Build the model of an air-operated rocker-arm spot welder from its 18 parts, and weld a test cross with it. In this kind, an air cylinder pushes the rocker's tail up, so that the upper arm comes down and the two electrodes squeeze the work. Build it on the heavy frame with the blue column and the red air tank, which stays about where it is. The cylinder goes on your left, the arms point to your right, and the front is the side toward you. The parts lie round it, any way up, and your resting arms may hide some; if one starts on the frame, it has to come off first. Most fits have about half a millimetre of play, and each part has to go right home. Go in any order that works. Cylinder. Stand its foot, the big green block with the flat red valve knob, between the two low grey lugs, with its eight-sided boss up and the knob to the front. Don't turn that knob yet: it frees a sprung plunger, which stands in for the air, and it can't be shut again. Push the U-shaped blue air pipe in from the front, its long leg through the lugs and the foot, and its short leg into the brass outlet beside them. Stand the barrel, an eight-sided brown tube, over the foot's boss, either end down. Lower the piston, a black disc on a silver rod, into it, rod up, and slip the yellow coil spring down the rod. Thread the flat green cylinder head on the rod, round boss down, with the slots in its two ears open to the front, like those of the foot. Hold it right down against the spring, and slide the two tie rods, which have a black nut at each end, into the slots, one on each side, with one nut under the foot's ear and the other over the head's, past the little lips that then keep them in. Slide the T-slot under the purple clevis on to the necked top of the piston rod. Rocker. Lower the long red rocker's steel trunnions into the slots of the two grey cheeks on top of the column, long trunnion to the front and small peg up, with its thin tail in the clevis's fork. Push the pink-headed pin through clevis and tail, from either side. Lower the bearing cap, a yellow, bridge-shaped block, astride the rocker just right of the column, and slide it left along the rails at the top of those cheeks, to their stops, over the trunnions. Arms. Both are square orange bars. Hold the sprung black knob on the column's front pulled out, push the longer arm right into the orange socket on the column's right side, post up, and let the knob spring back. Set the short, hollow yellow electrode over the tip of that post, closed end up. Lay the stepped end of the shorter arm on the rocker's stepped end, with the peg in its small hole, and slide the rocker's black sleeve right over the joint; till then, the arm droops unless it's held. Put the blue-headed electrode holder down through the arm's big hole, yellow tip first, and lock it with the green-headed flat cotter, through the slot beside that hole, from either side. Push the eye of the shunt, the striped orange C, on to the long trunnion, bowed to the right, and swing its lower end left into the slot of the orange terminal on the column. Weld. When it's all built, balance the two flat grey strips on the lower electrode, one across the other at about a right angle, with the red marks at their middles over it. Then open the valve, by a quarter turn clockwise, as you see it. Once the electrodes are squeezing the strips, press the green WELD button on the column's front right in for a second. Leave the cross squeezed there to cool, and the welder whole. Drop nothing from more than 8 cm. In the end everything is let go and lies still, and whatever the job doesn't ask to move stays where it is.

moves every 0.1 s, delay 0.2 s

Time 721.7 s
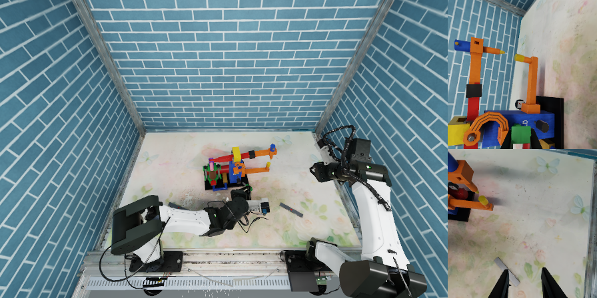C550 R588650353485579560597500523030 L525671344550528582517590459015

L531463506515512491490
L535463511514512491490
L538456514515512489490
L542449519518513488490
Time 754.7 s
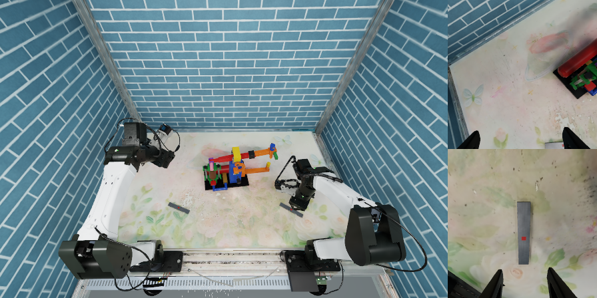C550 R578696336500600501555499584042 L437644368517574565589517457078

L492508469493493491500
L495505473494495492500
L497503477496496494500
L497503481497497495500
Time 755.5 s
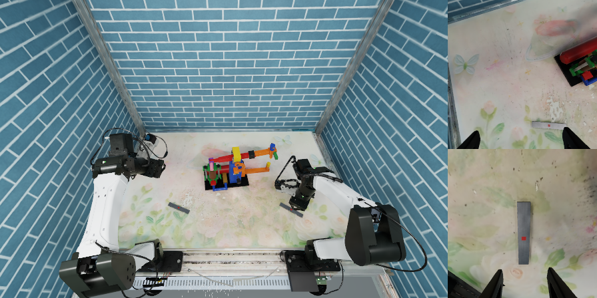C550 R578696336500600501555499584042 L429649358515579560596503473078

L498501485499498498500
L498501486
L500499488
L503499490
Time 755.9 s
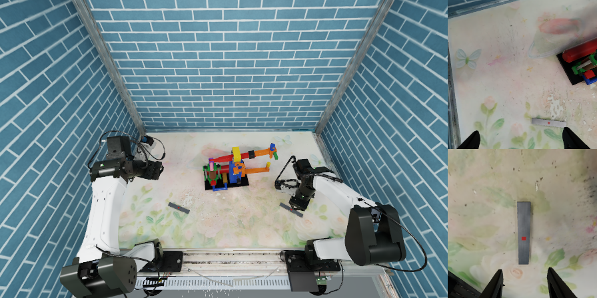C550 R578696336500600501555499584042 L427650355513579560597502477078

L505499491499502498500
L505498492499502498500
L505498492499502498500
L505498492500503498500
L504497493
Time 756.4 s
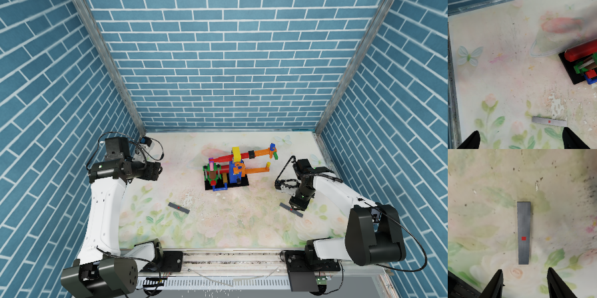C550 R578696336500600501555499584042 L426650355512579560598502478078

L503497495
L503499497
L501501500
hold
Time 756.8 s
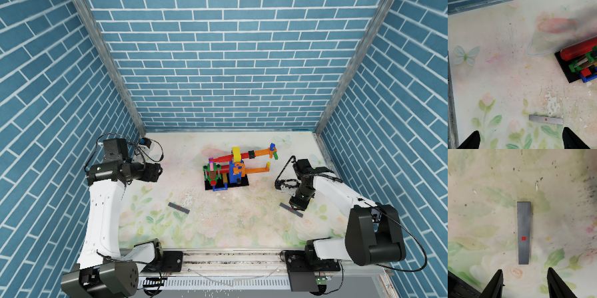C550 R578696336500600501555499584042 L427649353514579560597500477078

hold
hold
R500503500
R500506501
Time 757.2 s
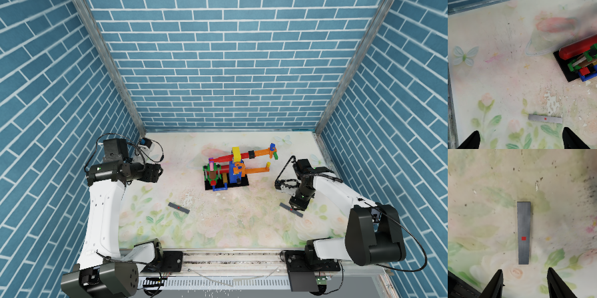C550 R578696336500600501555499584042 L427649353515579560597500476078

R500509500
R500511499
R500513498
R500513497
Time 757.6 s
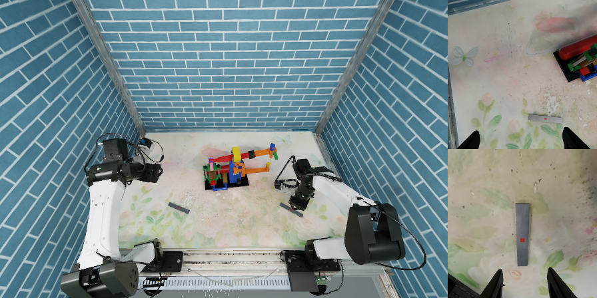C550 R578697337500600501555499584042 L427649353515579560597500476078

R500513497
R500512497
R499513497
R499513498
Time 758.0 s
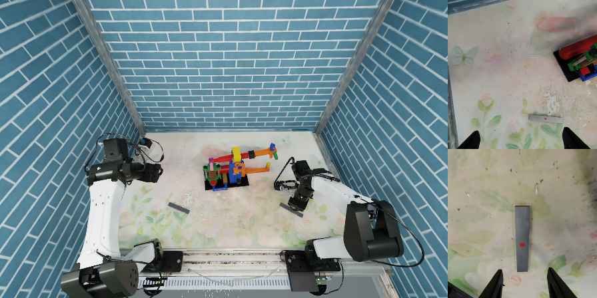C550 R578700337500600501554499584042 L427649353515579560597500476078

R500514498
R500512498
R500512497
R500512497
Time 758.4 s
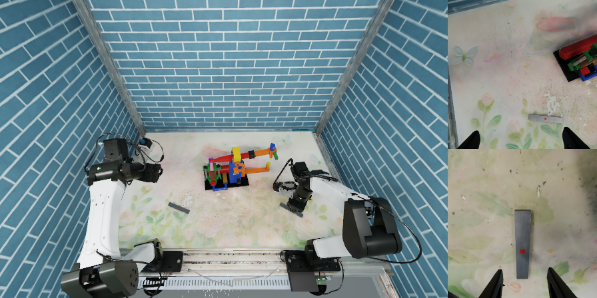C550 R578703337500600501554499584042 L427649353515579560597500476078

R501513496
R501514496
R501513497
R501512497
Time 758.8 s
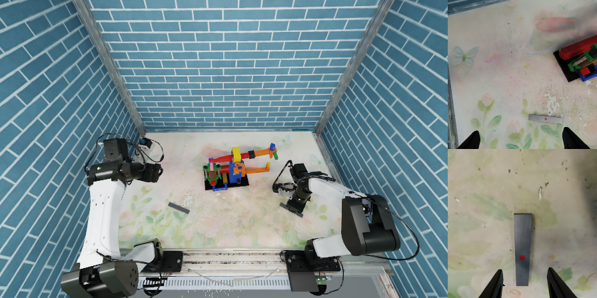C550 R578706337500600501554499584042 L427649353515579560597500476078

R501512497
R501513497
R501510496
R501509497
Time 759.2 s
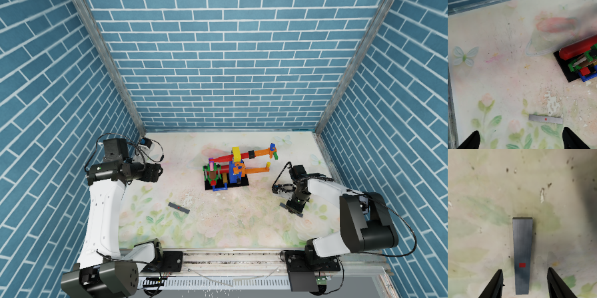C550 R578709337500600501554499584042 L427649353515579560597500476078

R501508497
R501509496
R501510495
R501510495
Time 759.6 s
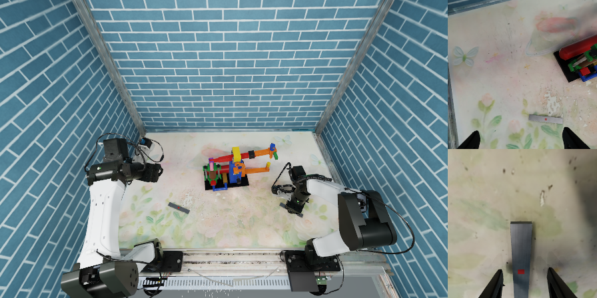C550 R578710337500600502554499584042 L427649353515579560597500476078

R501510495
R501510495
R500500500500500500500
hold
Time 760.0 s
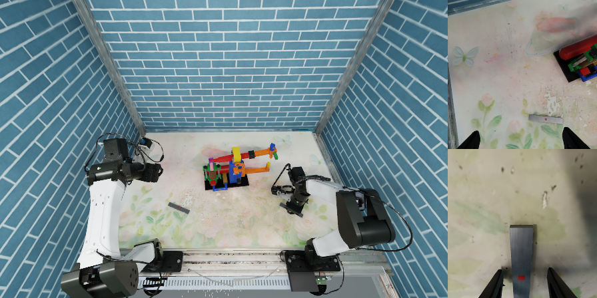C550 R578712337500600501554499584042 L427649353515579560597500476078

R500499500
hold
hold
R501498501
R501498501
R500498501
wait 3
R501499500500500500460
R501499500500500500460
R501499500500500500480
R500499499500500500484
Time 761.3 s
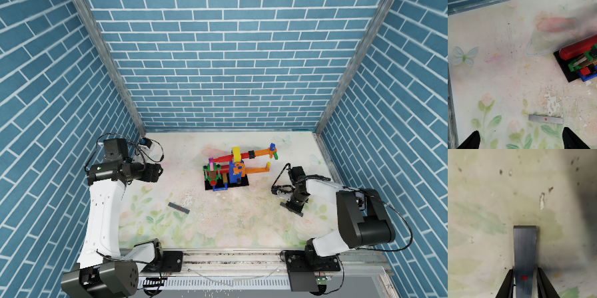C550 R578711338500600502554498584017 L427649353515579560597500476078

R500499499500500500484
R500499499500500500484
hold
hold
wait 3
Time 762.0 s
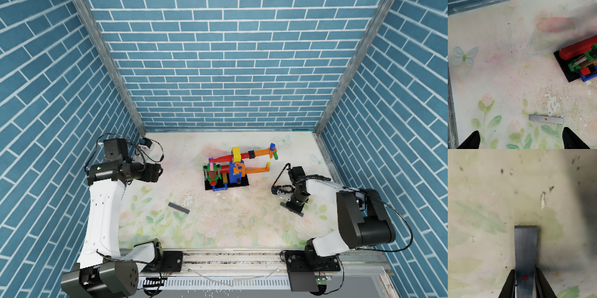C550 R578711338500600502554498584017 L427649353515579560597500476078

hold
R501499496498500500490 L512495502499497493460
R501496493497500500490 L524489505499495485460
R501493493497500499490 L535482506499495480479
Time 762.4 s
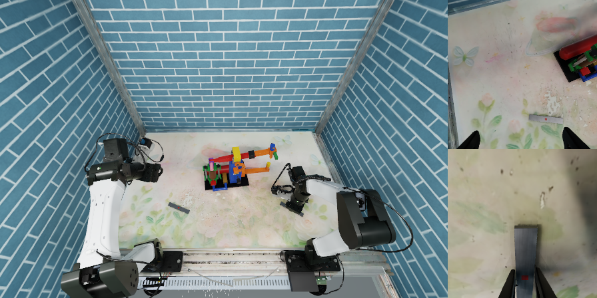C550 R578711338500600502554499584017 L427649353515579560597499477059

R501490495 L543474507500496478500
R501490497 L544470506500497478500
R502488502501500498490 L545469503499498478500
R502487507503500497490 L545470501498499478500
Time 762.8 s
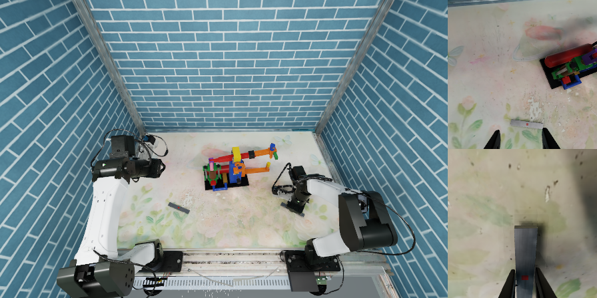C550 R578709336500600500554500584017 L438646355526577559597482481039

R502486511505500497490 L544472499497500479500
R500487514508499496490 L544472496496500480500
R498490514509498496490 L545471494495500480500
R497491514509498496490 L543472492494501480500
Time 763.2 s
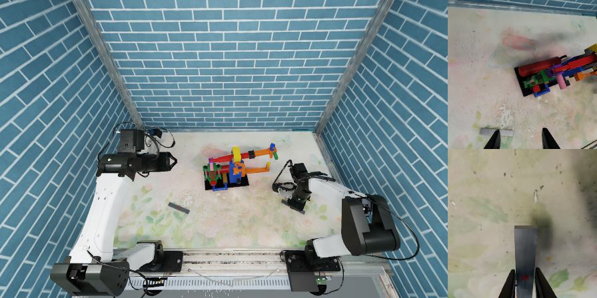C550 R578705339501600504553496585017 L449640356537573558593467481039

R497492517510498496490 L543472489493501480500
R496491520512498496490 L542472487492502480500
R496490522513499497490 L542473486492502481500
R492487526516498497490 L541472483490503482500
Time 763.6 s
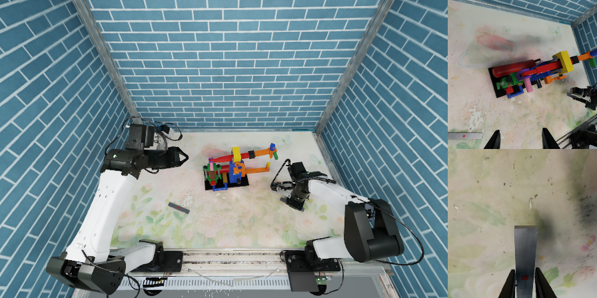C550 R576702340503599510550490586017 L461634355550568554586451483039

R488484528519497497490 L541471481489503482500
R486483528520496497490 L538472481490503483500
R484480528521496498490 L537474477488504483500
R484479526521497499490 L537473474487504484500
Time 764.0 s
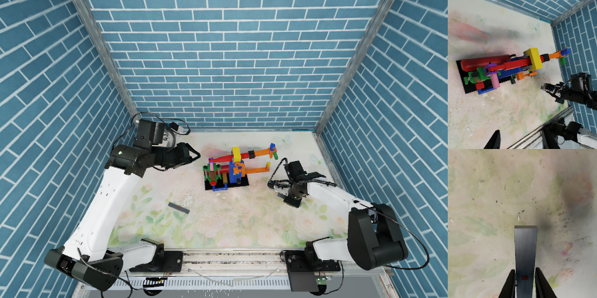C550 R573699345503597522544479587017 L474627351561564547576437486039

R485481524520497499490 L536473475488504485500
R483479523521498500490 L535473472486505485500
R481477522522498501490 L533474470485505485500
R482477520521498502490 L530475471486505486500
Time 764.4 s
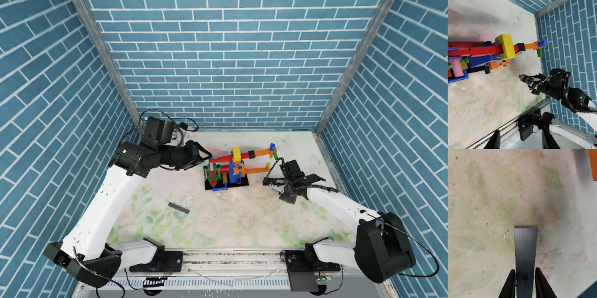C550 R567692351501592539538464585017 L485621345571559538567426490039

R479472521522498503490 L530475468488507488500
R477468521524498504490 L531473467491509490500
R479472519521499504490 L526475473494508492500
R482472517520500505490 L515482482496505494500
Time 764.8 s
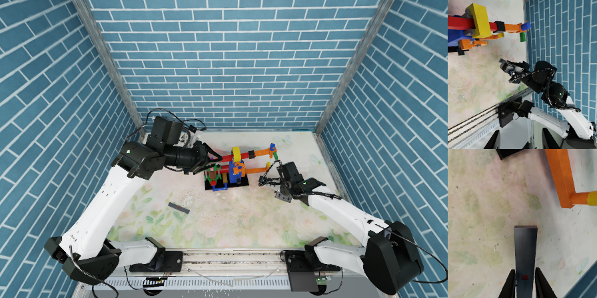C550 R560686353496584553532451581017 L494616337579555527558418497039

R485473516519500505490 L506489490497503496500
R483472515519499505490 L503491493498502497500
R482470514520499506490 L502491493499502497500
R480470515520498506490 L502490493500503497500
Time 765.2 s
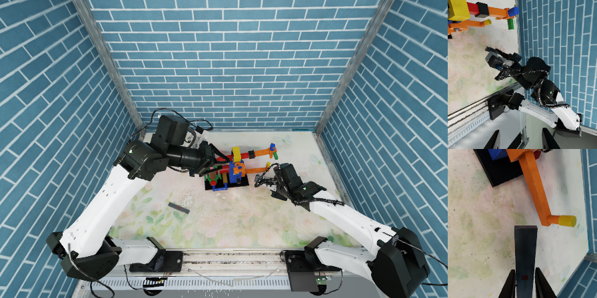C550 R554679355491576564530440575017 L499613333582553522554416499039

R480471515520497506490 L502490493500503498500
R479470516520496506490 L502491494501503498500
R479469516520496506490 L501496495
R473462516523494508490 L501501497
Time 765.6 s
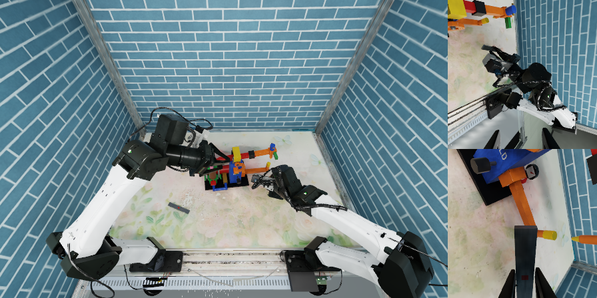C550 R548673356484567572528433569017 L499611332583551521553415498039

R468457516526492509490 L500501498
R473461515523494508490 L500502499
R473456513525494509490
R472452510527494511490
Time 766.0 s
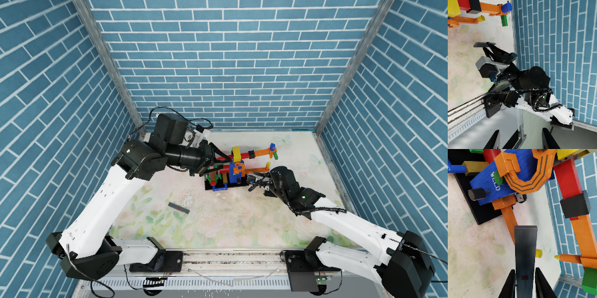C550 R540667357474556579524425561017 L500610332584551520552415498039

R477459508523496510490
R477453505525496512490
R477446503527496513490
R481452503523497512490
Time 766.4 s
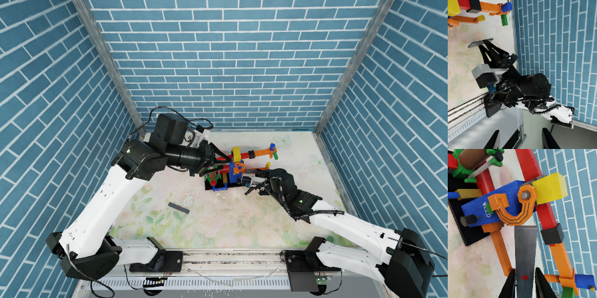C550 R533661358465543583521417551017 L500610331584551519552415497039

R482447499524497514490
R483443496526497516490
R486449495523498515490
R488445492524498516490
